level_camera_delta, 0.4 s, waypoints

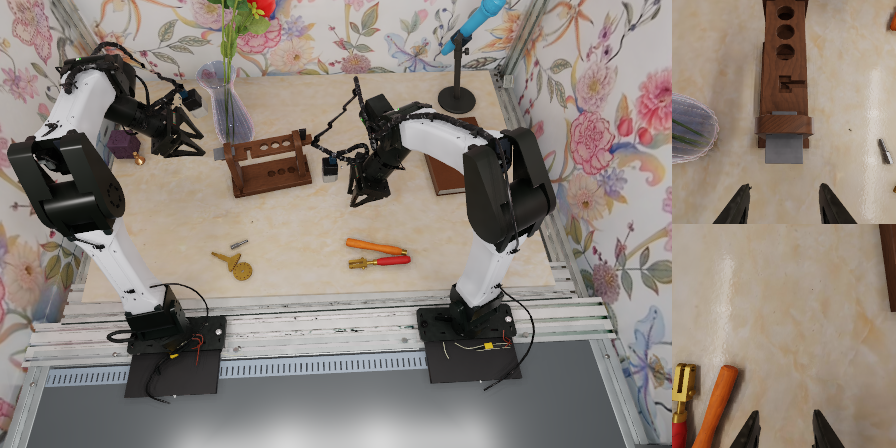R 30 733 465, -47 87 -13, -13 7 99, 33. L -312 653 555, 63 77 13, 22 -2 -98, 47. Camera 829, -1 88 47, 100 1 0

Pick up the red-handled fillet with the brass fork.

R528504446508508471501 L500500500500500500501
